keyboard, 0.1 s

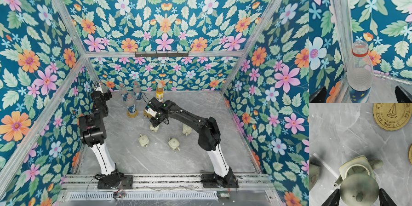R 3 770 451, -22 96 20, 67 0 74, 52. L -411 696 680, -30 19 94, 95 1 30, 92. Camera 888, -1 78 63, 100 1 0

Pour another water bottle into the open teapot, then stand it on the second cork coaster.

R> d19 r4 w7 k1 e2 l1 x11 L> a3 f9 w10
